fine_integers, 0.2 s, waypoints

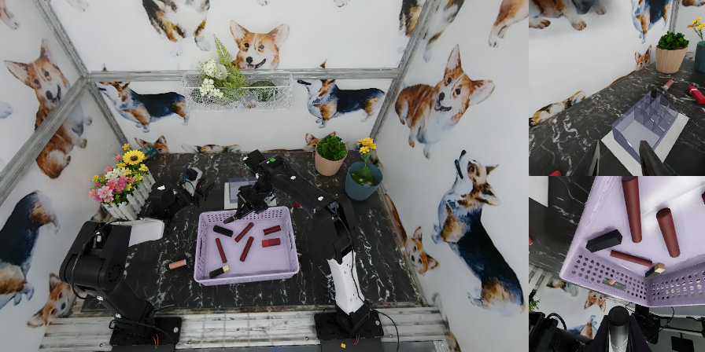R 316 22 153, -19 56 -80, -81 -56 -20, 17. L 440 144 180, 76 -64 -14, -65 -75 -9, 36. Camera -129 -44 889, 64 -2 -77, -3 -100 0
31627,2232,15258,-23588,11434,6033,1691,44024,14376,17990,19513,-8201,17543,3612

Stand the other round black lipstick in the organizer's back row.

34791,3902,18006,-21815,10500,7066,224,38713,13237,20559,16065,-10583,18181,3593
